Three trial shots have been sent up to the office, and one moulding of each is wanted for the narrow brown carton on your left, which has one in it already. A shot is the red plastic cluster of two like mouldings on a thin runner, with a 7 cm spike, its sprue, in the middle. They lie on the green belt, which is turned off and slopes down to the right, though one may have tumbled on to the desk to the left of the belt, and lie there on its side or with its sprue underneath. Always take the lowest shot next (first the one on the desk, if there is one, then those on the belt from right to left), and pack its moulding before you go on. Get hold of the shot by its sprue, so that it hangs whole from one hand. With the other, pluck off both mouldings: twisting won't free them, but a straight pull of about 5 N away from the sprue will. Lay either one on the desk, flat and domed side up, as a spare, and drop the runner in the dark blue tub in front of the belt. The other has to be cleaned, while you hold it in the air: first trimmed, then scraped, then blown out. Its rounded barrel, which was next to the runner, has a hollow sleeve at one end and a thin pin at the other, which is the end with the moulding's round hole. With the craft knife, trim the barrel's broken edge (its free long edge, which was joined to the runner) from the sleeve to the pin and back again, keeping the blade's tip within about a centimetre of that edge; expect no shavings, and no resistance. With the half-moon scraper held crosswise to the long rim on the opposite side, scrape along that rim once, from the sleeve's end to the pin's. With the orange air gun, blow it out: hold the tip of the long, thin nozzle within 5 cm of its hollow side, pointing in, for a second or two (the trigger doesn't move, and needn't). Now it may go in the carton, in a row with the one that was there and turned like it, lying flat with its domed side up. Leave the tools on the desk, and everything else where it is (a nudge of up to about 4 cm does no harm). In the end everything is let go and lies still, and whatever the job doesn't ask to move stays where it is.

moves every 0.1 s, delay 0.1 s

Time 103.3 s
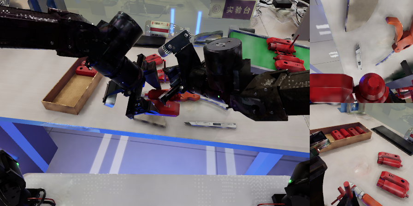C547 R505581356443530576575481564004 L499594334557582506516482597068

R544494542498504482497 L497498509516518499490
R554497540495503480497 L497495521522524498490
R557501534493502481497 L497494523525528498490
R562504526490501482497 L496494525527529498490
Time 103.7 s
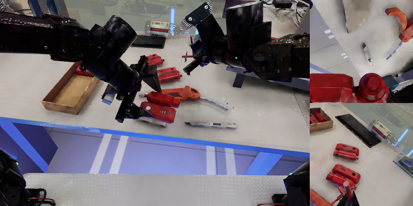C547 R526576374460540582577466554004 L497594335559580505537467587068

R564505520489501484497 L496493525528529499490
R566506512487501487497 L496493525529529499490
R567508506486500489497 L495493525529528499490
R567510498485500492497 L494493525530527500490
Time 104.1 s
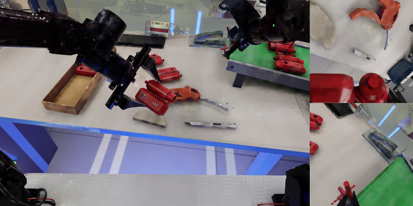C547 R554576383477556579574457552004 L494593343564577508561444556068

R566511492485499495497 L493492525531526500490
R565512485485499498497 L492492525531526501490
R564512480486500501497 L491492525531526501490
R561513473487500505497 L490492524532525502490
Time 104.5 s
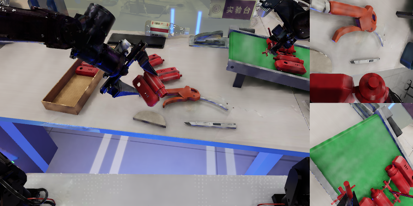C547 R584579380487571570574460554004 L491591352567573512572432514068

R558513470488500507497 L490491524533524502490
R555513464490501511497 L489491524534524502490
R552513461492502513497 L489491524534523503490
R549512457495503516497 L488491524534522504490
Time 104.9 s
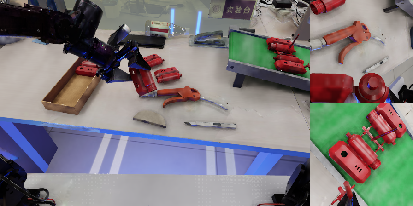C547 R612583368487579560581473553004 L486589360571568518570436468068

R545512455499504518497 L487491523535522504490
R541512452503506519497 L485491523535521504490
R538511452506507519497 L485490522535521505490
R527518461507507516497 L485490522535520506490
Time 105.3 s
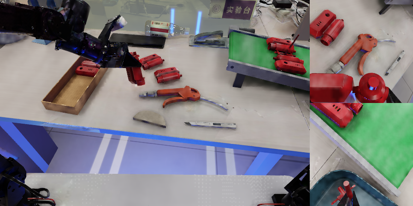C547 R633589349481578560589489543004 L481586369574563525559458431068

R518525470508506514497 L485490521536519506490
R504530488507502510497 L487492517530516505490
R498531499506500506497 L490493514525513505490
R493516506505499504497 L495495508515508503490
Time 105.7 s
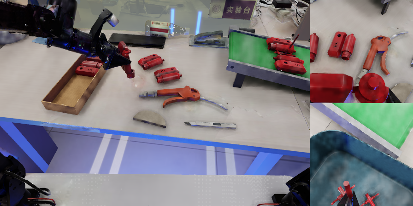C547 R642600337478573565593497536004 L475584375576557531543490410068

R494503506505499504497 L499496505509504501490
R493496506504499504497 L501497503504501500490
R492496506504500504497 L501497503503500500490
R492496505504500504497 L500498503
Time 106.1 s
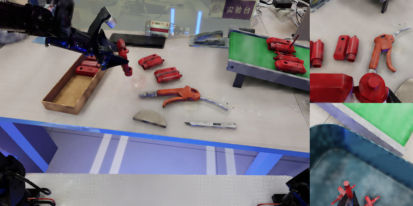C547 R642603338477572565593496536004 L474583376577555532539498408068

R492496505504500505497 L500498503
R494495504503500504497 L500498503
R496497502
R498499501
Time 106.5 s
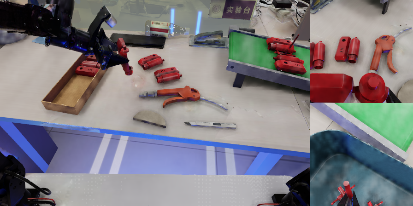C547 R641603339475570568593498536004 L475583377577555533539499408068

hold
hold
hold
R500500500499500500527
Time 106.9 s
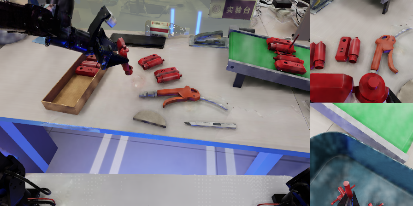C547 R640602339475569568593498536004 L475583377577555533539500408068

R500500500499500500527
R500500500500500500520
hold
hold
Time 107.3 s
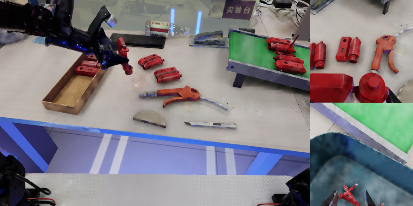C547 R640602339475569568593498536030 L475582377577555533539500408068

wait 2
R500487499
R500475499
R489469506499497500500
R478472513498493500500
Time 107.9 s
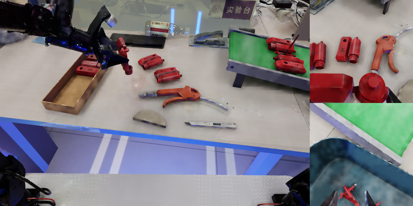C547 R640597339475569568593498537030 L475582377577555533539500408068

R458487523497487501500
R446500528496483500500
R437508527495481499500
R437510523495481498500
